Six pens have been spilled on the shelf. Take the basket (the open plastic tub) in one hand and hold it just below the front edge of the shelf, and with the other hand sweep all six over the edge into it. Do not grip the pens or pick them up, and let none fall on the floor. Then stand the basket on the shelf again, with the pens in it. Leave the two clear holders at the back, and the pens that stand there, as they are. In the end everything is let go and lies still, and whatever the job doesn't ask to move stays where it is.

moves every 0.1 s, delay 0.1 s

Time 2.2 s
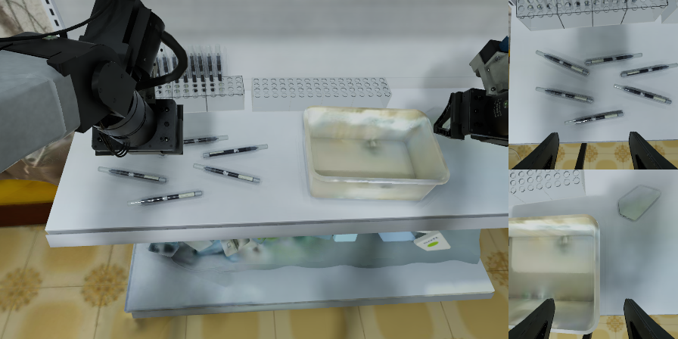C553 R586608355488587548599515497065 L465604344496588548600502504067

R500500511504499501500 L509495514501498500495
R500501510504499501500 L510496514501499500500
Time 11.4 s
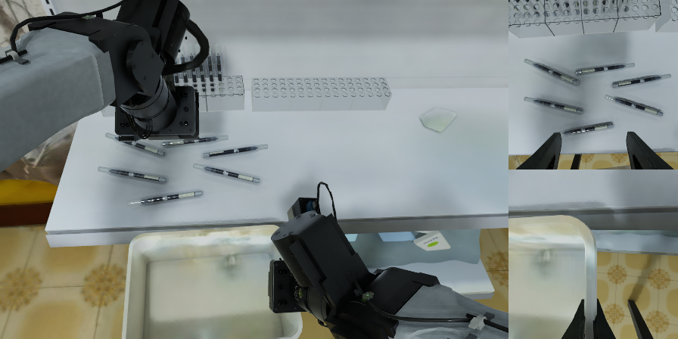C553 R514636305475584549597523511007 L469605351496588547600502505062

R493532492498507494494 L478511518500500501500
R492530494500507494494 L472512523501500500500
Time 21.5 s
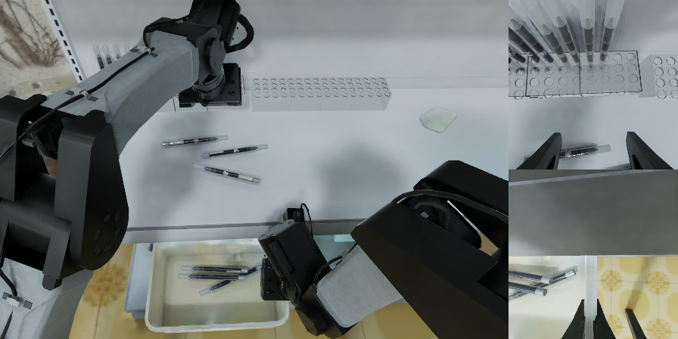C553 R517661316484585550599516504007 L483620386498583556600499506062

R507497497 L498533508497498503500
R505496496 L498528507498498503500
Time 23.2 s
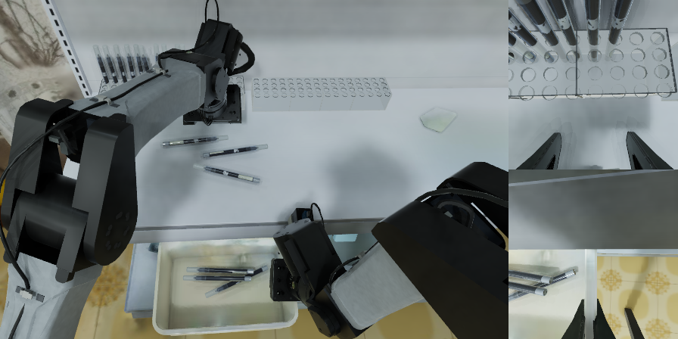C553 R519660315482585549598518506007 L482632387494583556600502507062

L501499502
hold
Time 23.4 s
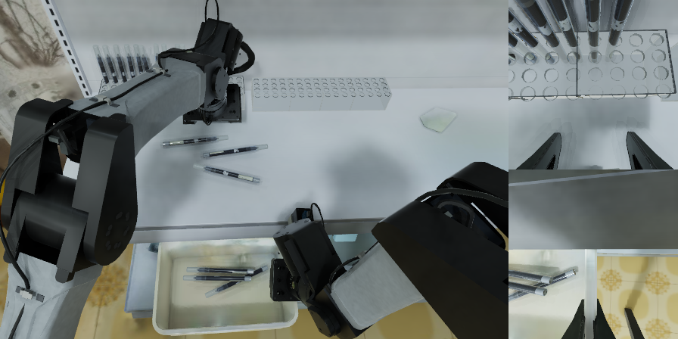C553 R519660315482585549598518506007 L482632387494583556600502507062

hold
L500503500
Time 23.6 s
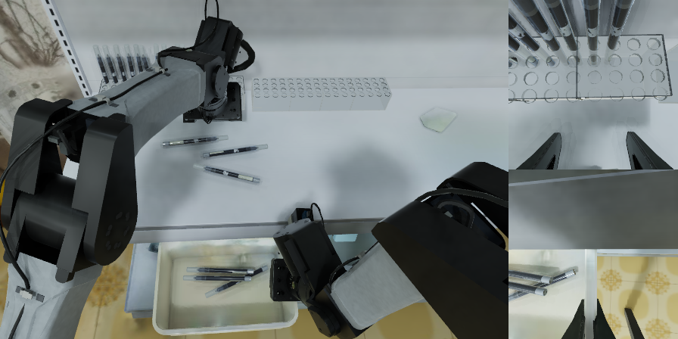C553 R519660315482585549598518506007 L482631388495582556600502507062

L500504499
L500504499
L500511497
L500519496
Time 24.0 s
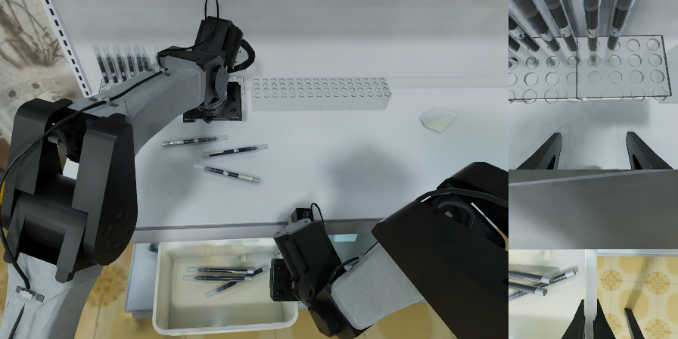C553 R519660315482585549598518506007 L483631388495582557600501507062

L500524492
L499527487496500501500
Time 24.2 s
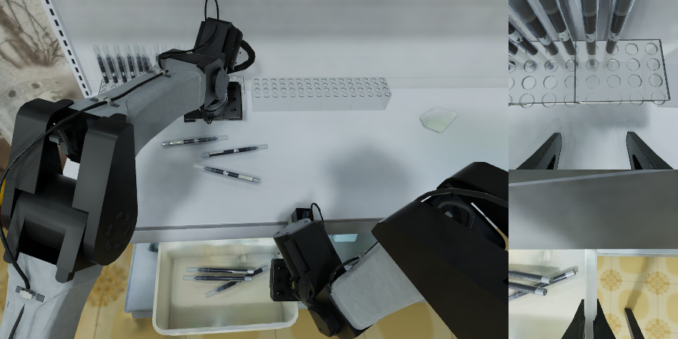C553 R519660315482585549598518506007 L483633388495581558600501507062

L500522486496500501500
L500516488
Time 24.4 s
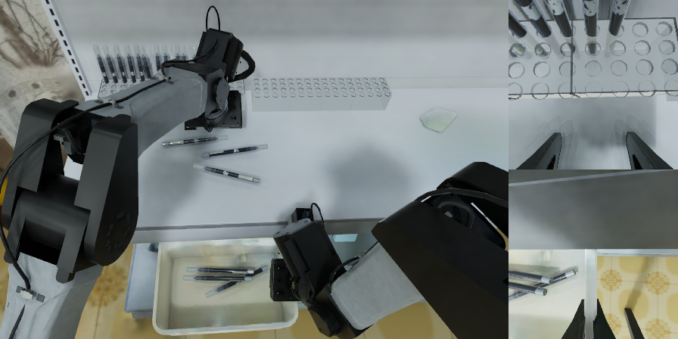C553 R519660315482585549598518506007 L483636387495582556600502507062

L500513486
L501510484497500500500
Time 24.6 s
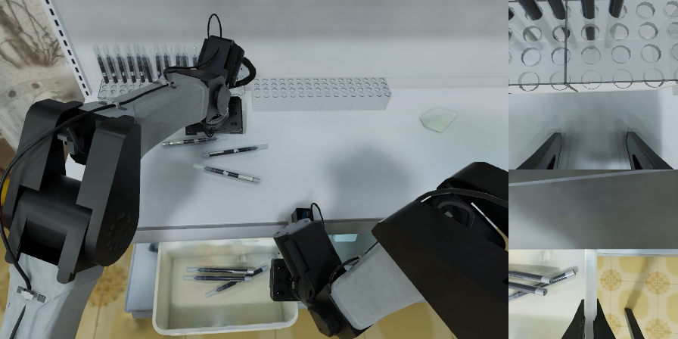C553 R519660315482585549598518506007 L483639386495583556600502507062

L502510477495501499500
L504512472494501499500
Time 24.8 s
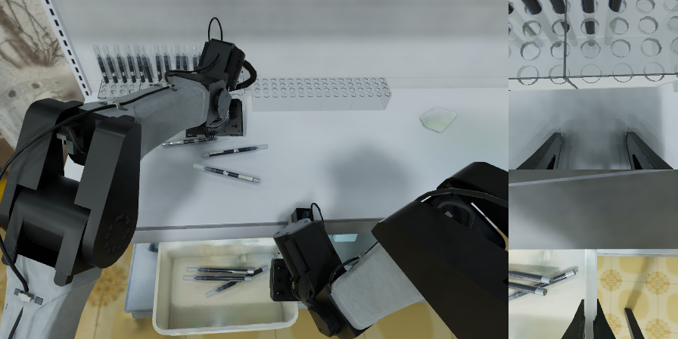C553 R519660315482585549598518506007 L483639384494583556600503507062

L506512465493501499500
L508512460493501498500
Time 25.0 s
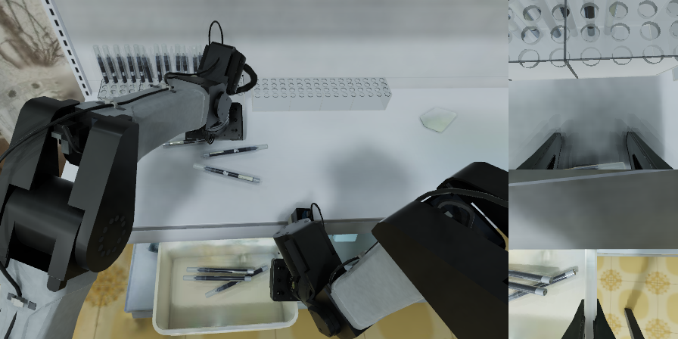C553 R519660315482585549598518506007 L483639381494583555600503506062

L509512457492502498500
L508512456491502498500
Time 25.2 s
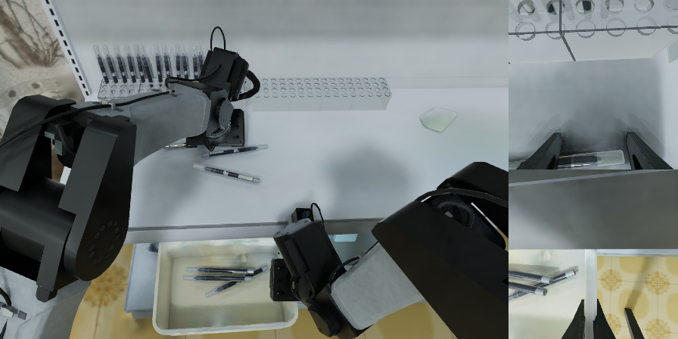C553 R519660315482585549598518506007 L484639378494584554600503506062

L508512457491501498500
L508512456491501498500
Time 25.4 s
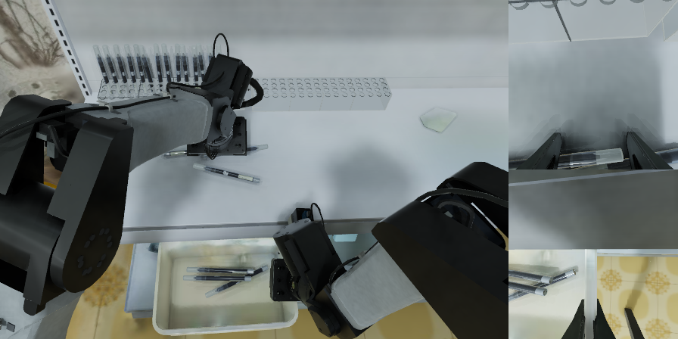C553 R519660315482585549598518506007 L485639372495585552600503505062

L508512455491500499500
L507512454491500499500
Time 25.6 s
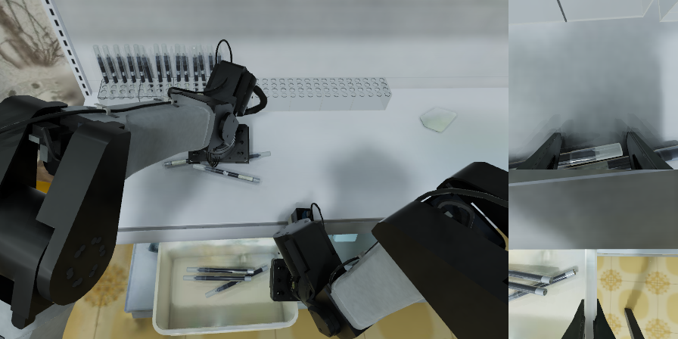C553 R519660315482585549598518506007 L487639367495586550600503504062

L506512454491500499500
L505512453490500498500
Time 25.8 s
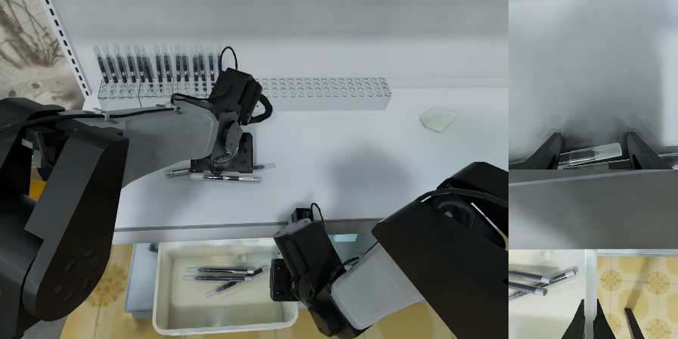C553 R519660315482585549598518506007 L488639362495588548600503503062

L504512453490499498500
L504512453490499498500
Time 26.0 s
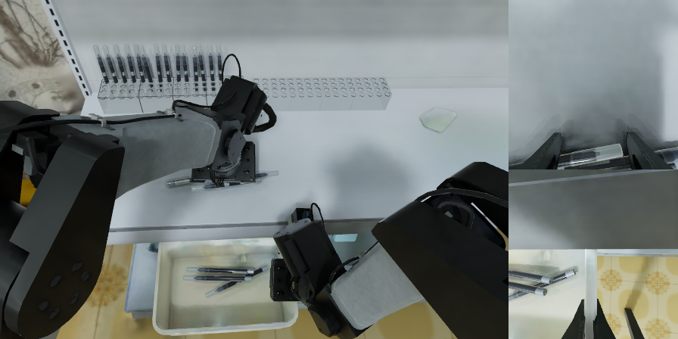C553 R519660315482585549598518506007 L490639355496589545600503503062

L503512453490498499500
L502511453490498499500
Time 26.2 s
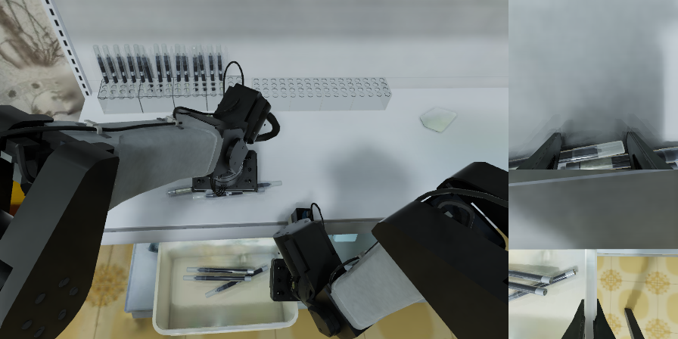C553 R519660315482585549598518506007 L491639349496590542600503503062

L501511453491497498500
L500511453491497498500
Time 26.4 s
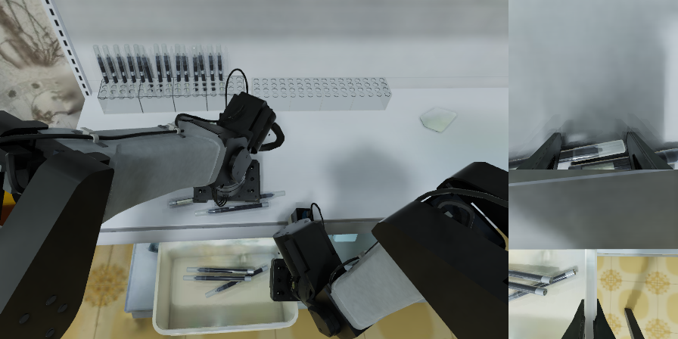C553 R519660315482585549598518506007 L492639343496592540600503503062

L499508454492497499500
L498505456494497499500
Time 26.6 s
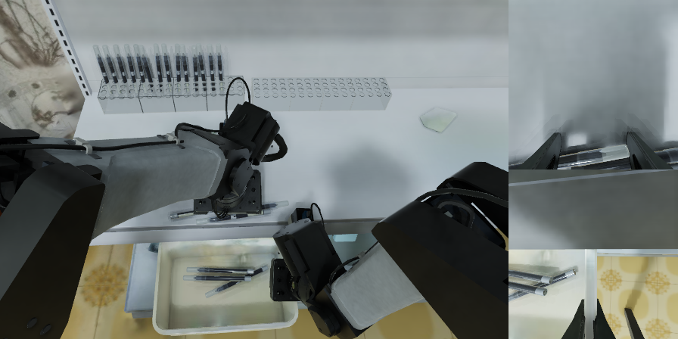C553 R519660315482585549598518506007 L492639337496593537600503504062

L498494463496498499500
L497484471499498499500
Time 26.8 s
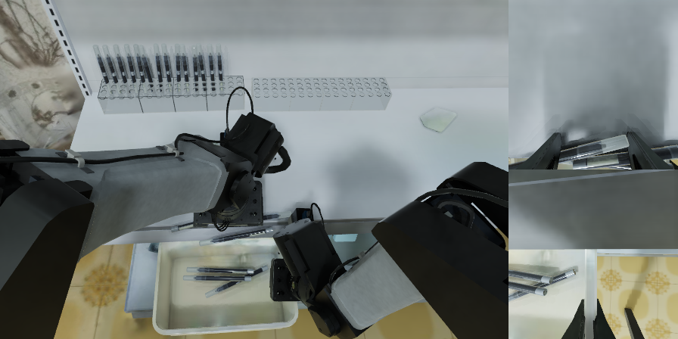C553 R519660315482585549598518506007 L492639331496593535600503504062

L485469482502498499500
L473459487504497499500
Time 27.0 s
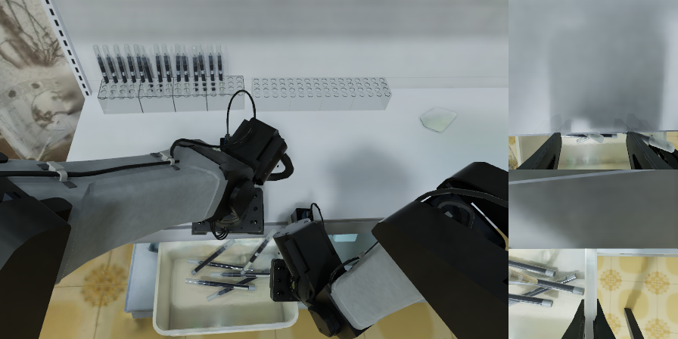C553 R519661315482585549598518506007 L492636328496594535600503503062

L459458493505497500500
L449462498505498500500
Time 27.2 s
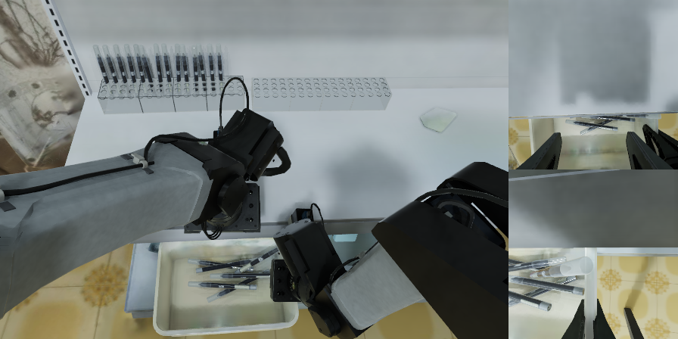C553 R519661315482585549598518506007 L490627326498593538600501504062

L443467500503499502500
L444470498502501503500
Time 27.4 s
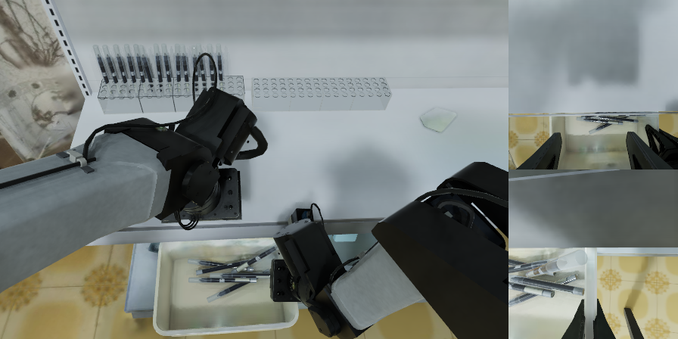C553 R519661315482585549598518506007 L482619327497591542600500507062

L448470498502503502500
L450469497502503501500
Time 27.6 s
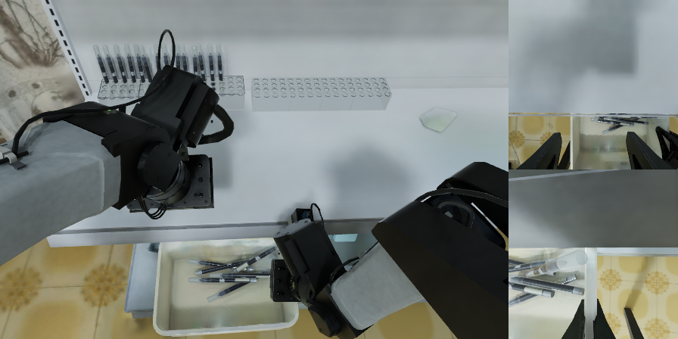C553 R519661315482585549598518506007 L473613328495590544600501508062

L458474497501503501500
L468477499502504500500
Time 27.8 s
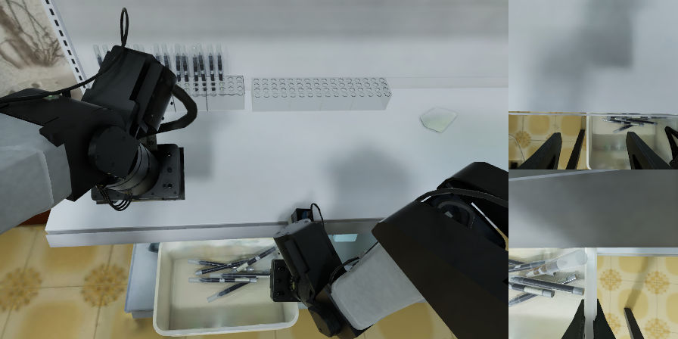C553 R519661315482585549598518506007 L464608327494589545600503509062

L484485501502504499500
L493491501501504498500
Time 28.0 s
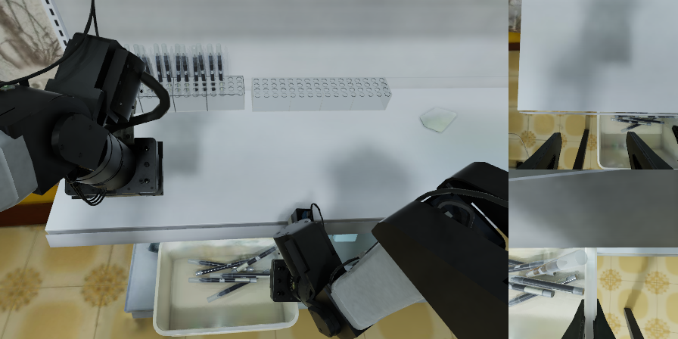C553 R519661315482585549598518506007 L459605327493589545600503508062

L499496500500503498500
L499497500
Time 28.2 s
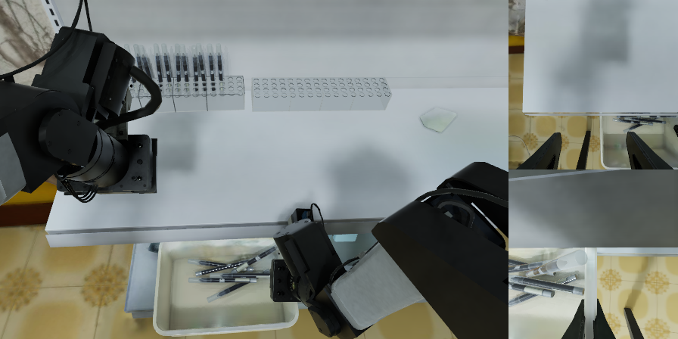C553 R519661315482585549598518506007 L458604327494589546600504506062

L498497500
L498497500
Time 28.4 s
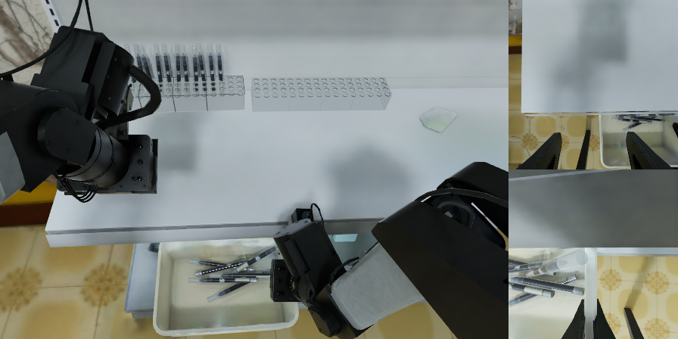C553 R519661315482585549598518506007 L458604327495589545600503505062

L498497500
L499497500
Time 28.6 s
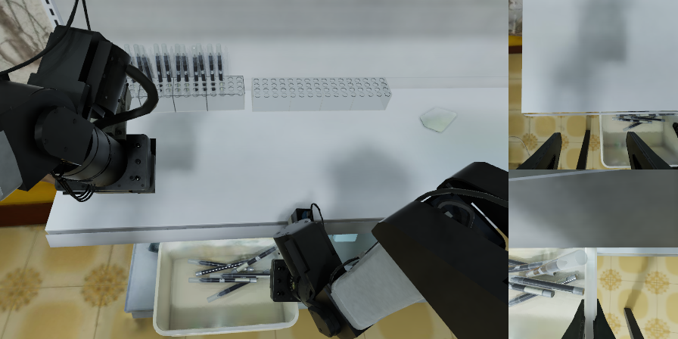C553 R519661315482585549598518506007 L458604327495589545600503505062

L500497500
hold
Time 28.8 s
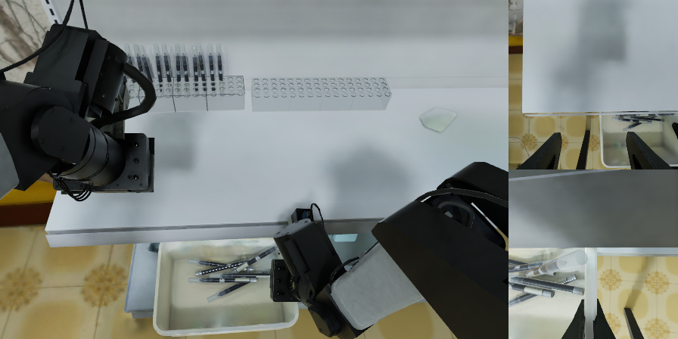C553 R519661315482585549598518506007 L458603327496589546600502505062

hold
hold
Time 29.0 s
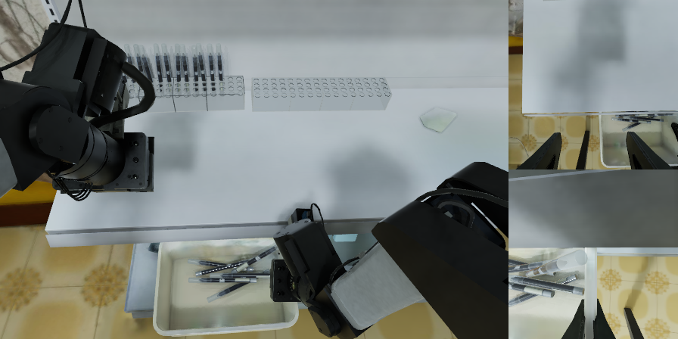C553 R519661315482585549598518506007 L458603327496589546600502505062

hold
R500501495
R501501489
R502502480
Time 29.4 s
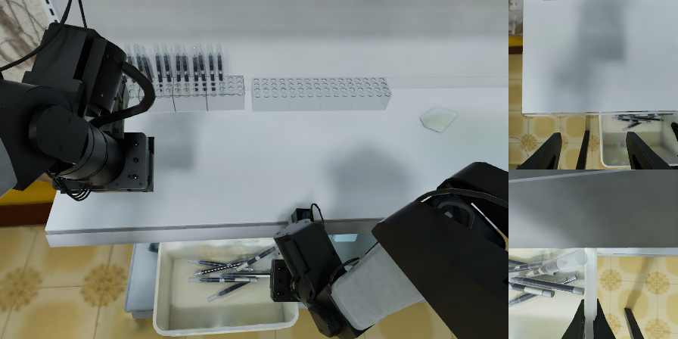C553 R520661315482585549598518506007 L458603327496589546600502505062

R503503474
R502502472
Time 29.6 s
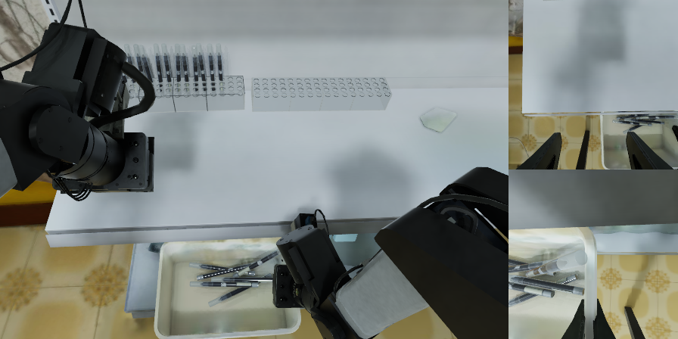C553 R520661313481585549598518505007 L458603327496589546600502505062

R503501472
R506484479
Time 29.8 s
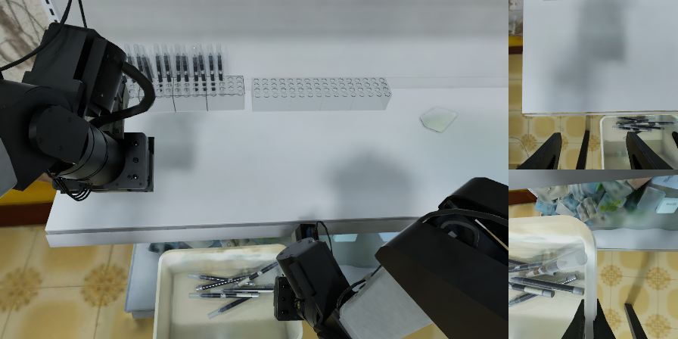C553 R520661307480585548598519507007 L458603327496589546600502505062

R508468485
R507453496503502500494
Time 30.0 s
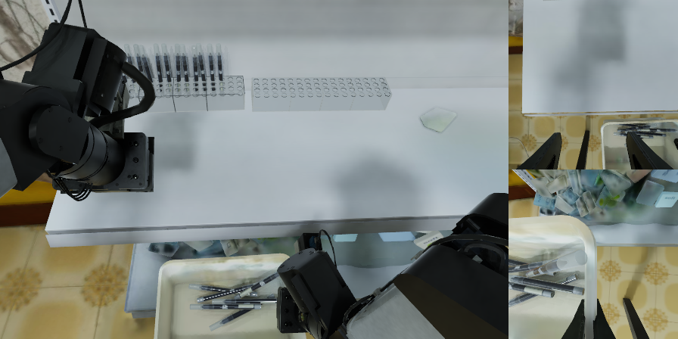C553 R522658303481587547598518506007 L458603327496589546600502505062

R504448502504501501494
R504448505503501500494
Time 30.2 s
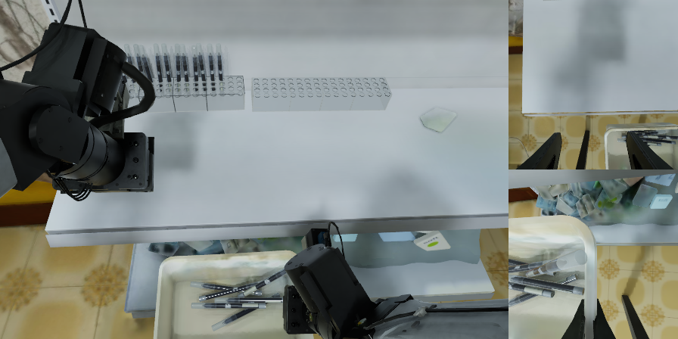C553 R524651300482587547598517506007 L458603327496589546600502505062

R501444512504500501494
R499437519505500502494
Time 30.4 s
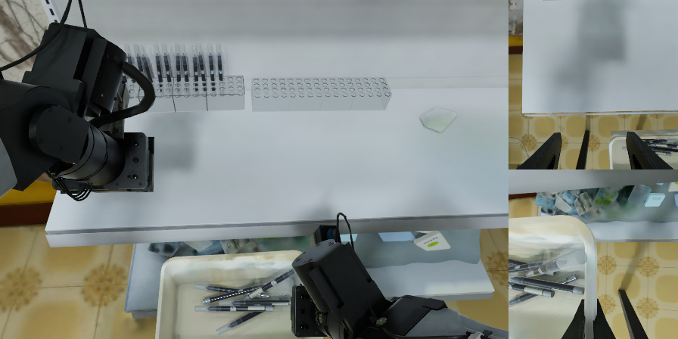C553 R526643299484588545599516505007 L458603327496589546600502505062

R498433520505499502494
R498441527505498502494
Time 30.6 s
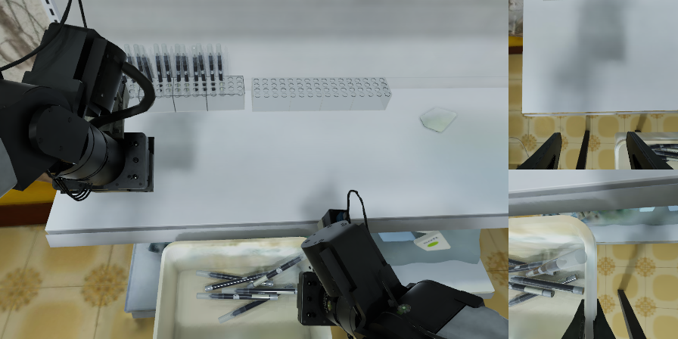C553 R527634301485587546599516503007 L458603327496589546600502505062

R498449534504497502494
R500467540502497501494
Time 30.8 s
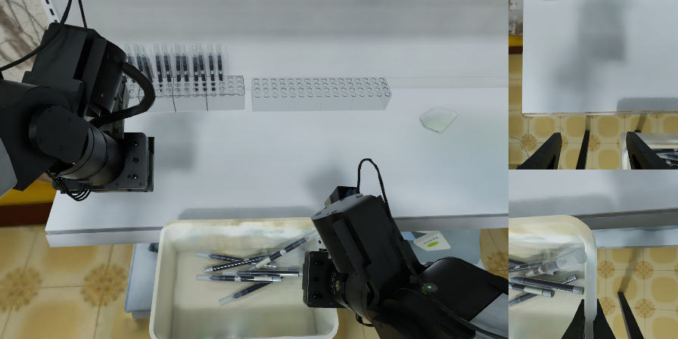C553 R528624305484586549599517502007 L458603327496589546600502505062

R499482543501496500494
R498494531499495499494
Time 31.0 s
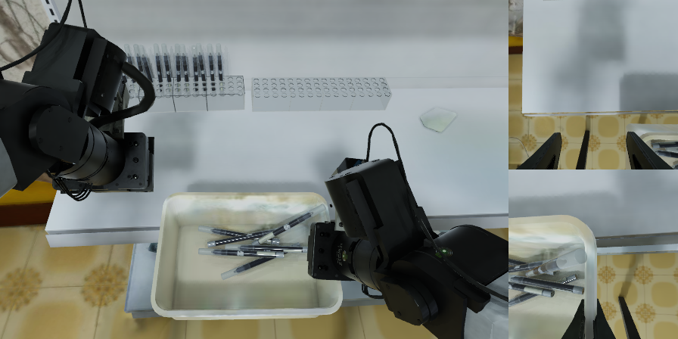C553 R529619312484585551598518501007 L458603327496589546600502505062

R497496533500495500494
R497495539501495501494
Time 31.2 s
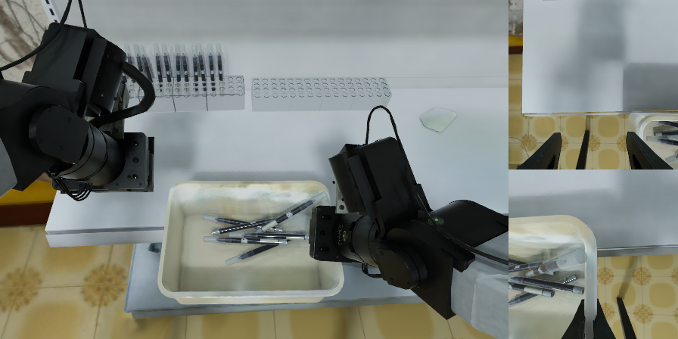C553 R530619316485586549599516501007 L458603327496589546600502505062

R496495536501496501494
R497496537501496501494
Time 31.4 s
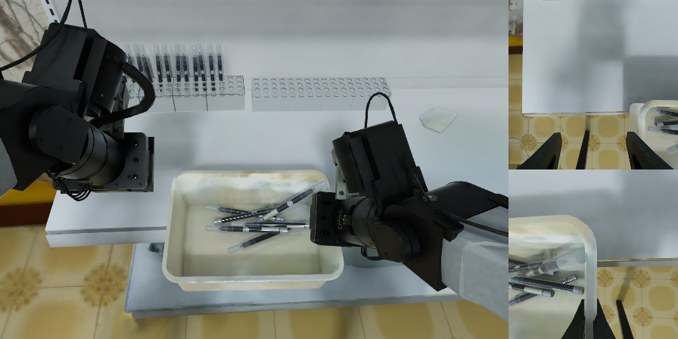C553 R531619322485585550599517502007 L458603327496589546600502505062

R497497540500496501494
R497496536501496501494
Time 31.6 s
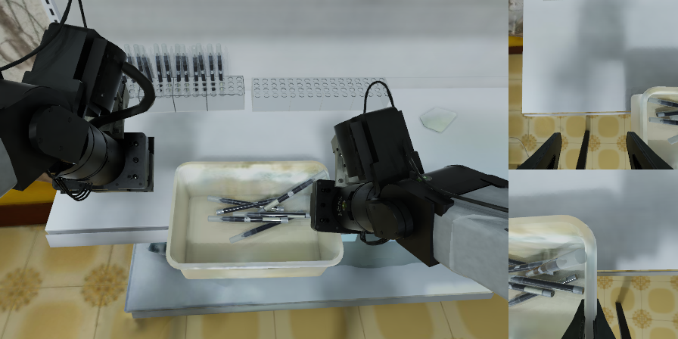C553 R531619327485586549599517502007 L458603327496589546600502505062

R497496538501496501494
R497497541501496501494
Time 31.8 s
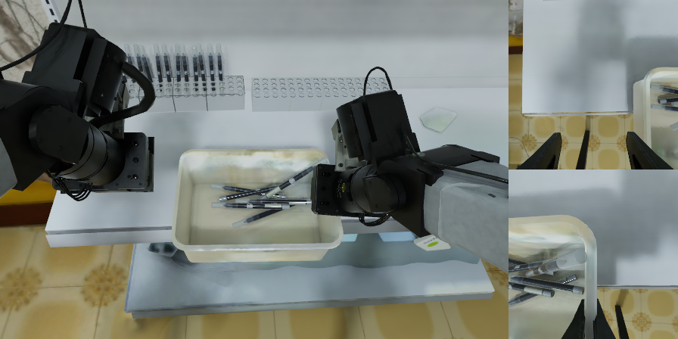C553 R532619332485585550599516502007 L458603327496589546600502505062

R497498536500496501494
R498499537500496501494
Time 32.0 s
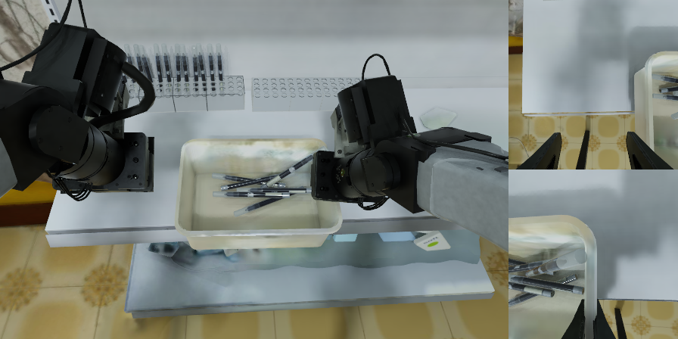C553 R533619338485585550599516502007 L458603327496589546600502505062

R498499541500496501494
R498500535500497501494
